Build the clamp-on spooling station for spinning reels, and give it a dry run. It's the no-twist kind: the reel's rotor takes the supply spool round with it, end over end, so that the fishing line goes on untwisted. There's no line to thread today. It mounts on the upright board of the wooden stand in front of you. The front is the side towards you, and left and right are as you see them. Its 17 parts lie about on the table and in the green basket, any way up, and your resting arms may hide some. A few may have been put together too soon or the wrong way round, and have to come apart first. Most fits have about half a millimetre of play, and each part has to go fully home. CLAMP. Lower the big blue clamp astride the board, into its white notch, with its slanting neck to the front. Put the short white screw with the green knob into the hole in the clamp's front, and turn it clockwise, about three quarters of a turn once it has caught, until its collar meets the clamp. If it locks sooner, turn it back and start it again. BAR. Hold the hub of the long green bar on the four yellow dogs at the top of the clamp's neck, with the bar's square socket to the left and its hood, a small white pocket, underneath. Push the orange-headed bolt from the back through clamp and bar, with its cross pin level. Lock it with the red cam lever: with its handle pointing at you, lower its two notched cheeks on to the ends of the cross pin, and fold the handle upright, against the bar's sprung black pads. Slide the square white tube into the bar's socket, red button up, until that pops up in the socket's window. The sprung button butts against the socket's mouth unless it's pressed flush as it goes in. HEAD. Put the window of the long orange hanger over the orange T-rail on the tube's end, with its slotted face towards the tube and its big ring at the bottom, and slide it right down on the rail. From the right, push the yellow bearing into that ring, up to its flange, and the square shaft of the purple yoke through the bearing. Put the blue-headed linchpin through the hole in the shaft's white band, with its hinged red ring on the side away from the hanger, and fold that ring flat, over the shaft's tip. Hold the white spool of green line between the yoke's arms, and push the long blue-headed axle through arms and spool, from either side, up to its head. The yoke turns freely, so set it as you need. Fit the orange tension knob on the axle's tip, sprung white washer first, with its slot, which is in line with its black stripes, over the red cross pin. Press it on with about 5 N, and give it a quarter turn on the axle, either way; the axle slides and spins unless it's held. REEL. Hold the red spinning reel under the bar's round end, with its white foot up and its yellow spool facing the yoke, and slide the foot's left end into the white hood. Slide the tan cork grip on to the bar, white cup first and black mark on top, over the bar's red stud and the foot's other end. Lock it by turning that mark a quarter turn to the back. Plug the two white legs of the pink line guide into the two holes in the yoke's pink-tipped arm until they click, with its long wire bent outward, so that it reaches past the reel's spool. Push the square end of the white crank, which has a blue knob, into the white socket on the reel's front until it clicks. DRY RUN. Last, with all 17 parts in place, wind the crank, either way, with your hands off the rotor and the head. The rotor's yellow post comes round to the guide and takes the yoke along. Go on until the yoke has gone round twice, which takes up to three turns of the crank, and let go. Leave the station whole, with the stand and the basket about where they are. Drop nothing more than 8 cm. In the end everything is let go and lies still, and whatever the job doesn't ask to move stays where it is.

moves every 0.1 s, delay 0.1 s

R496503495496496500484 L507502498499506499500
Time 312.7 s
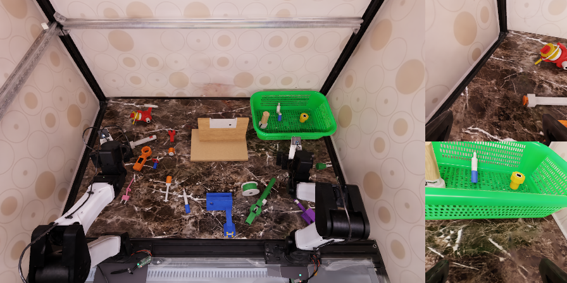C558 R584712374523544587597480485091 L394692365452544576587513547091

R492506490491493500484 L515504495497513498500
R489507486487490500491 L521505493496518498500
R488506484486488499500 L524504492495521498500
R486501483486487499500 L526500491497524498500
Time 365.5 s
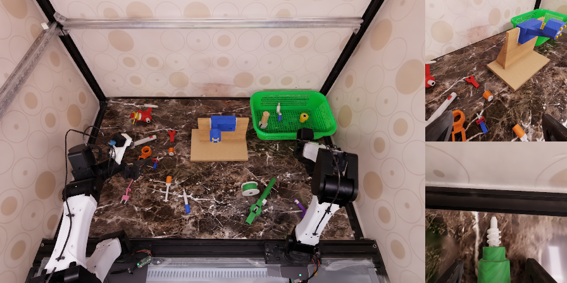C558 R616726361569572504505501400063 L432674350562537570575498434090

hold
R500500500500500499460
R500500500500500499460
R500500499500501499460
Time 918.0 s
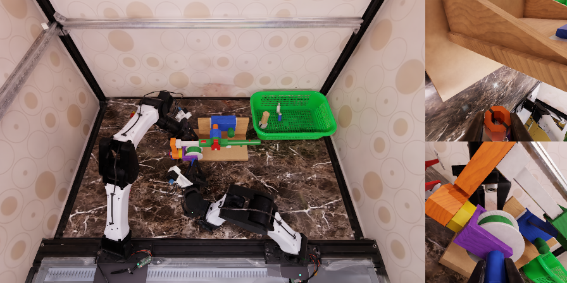C558 R478696352498496600573431498018 L477699378573567487567426498025

R500503500 L501493497
R500503500 L501493498
R500503500 L502494498
R500503500 L502496498
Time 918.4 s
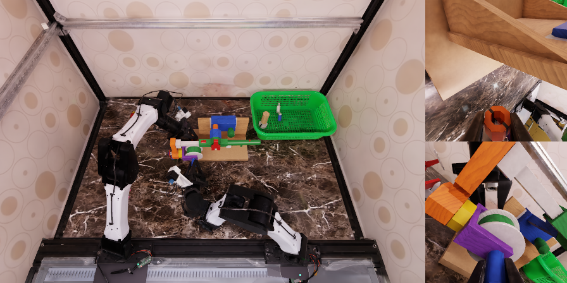C558 R478696352498496600573432498018 L477698378573567488567426498025

R501502500 L502496498
L502496499
L502496499
L502496499
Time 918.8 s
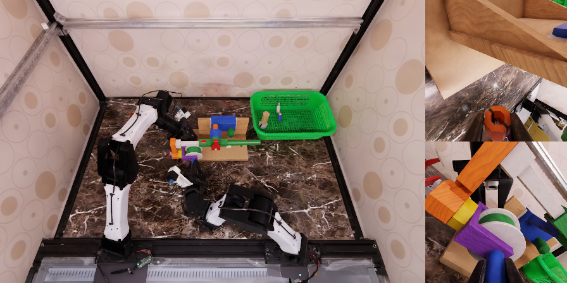C558 R478697352498496600572431499018 L476698378573567488567426499025

L503497499
L503497499
L503497499
L502497500
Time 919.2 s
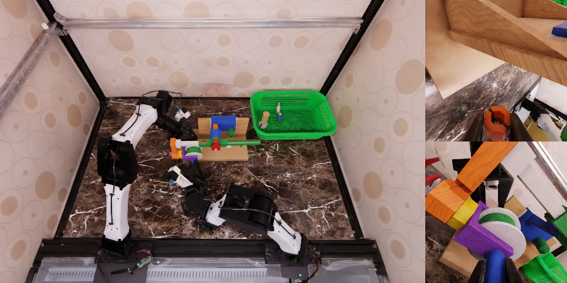C558 R478697352498496600572431499018 L476698378574566487567426499026

L502498500
L502498500
L502499500
L502499500
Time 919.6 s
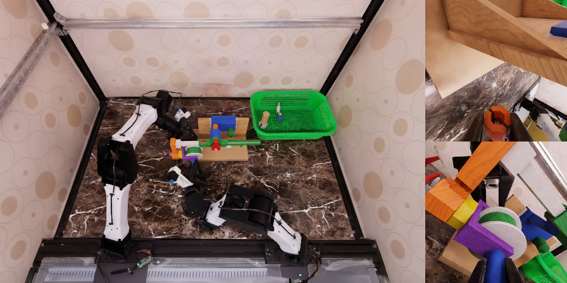C558 R478697352498496600572430498018 L476697378574566487567425499025

hold
L499505503501500502490
L497509505502500503490
L496512506502500504490
L495515507502500505490
L495515507502500505490
L495515507502500505490
L495515507502500505490
L495515507502499505490
L497509504501500503490
L500503501500500500490
L501502500
L500503500
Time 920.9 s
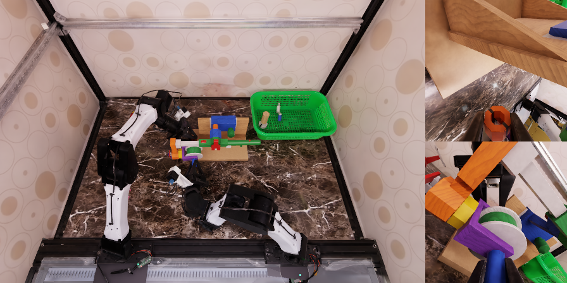C558 R478697352498496600571430499018 L476697378573567488567426498025

L501503500
L500503500
L501503500
L501503500
L501503500
L501503500
L496511508501498503490
L492518514503497505490
L491520515503497506490
L490517509502496506490
R500497500 L488515502500496506490
R500495500501500503500 L492503496502497502490
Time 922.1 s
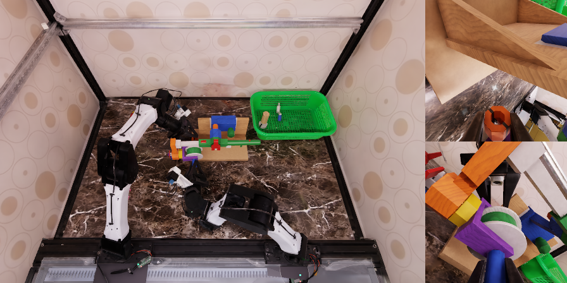C558 R478698352498497600569428500018 L477697380575566490566425497026

R500495500501500503500 L498487494505499498490
R500496500501500503500 L497487496505499499490
R500496500501500503500 L496495497
R500496500501500503500 L494509498498499504490
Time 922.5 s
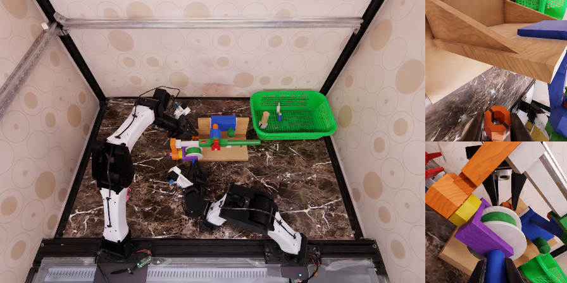C558 R478698352498497600569428500018 L478691378579561494561421492026

R500496500501500503500 L492520501497498507490
R500496500 L490522502497498508490
R500497500 L490522503498498508490
R500498500 L491520503498498508490
